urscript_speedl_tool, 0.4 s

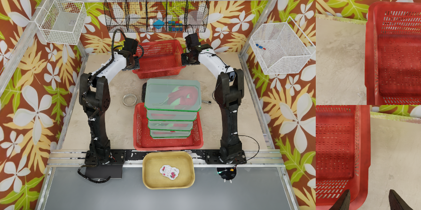R 172 756 731, -6 83 56, 99 0 11, 51. L -168 746 692, -8 82 57, 99 -1 16, 50. Camera 887, -1 87 49, 100 1 0

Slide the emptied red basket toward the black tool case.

speedl(in_tool([-0.001, 0.004, 0.072, 0.00, -0.02, 0.00]), a=5) # right
rq_move(116) # right
speedl(in_tool([-0.001, 0.000, 0.067, -0.01, 0.00, 0.00]), a=5) # left
rq_move(120) # left
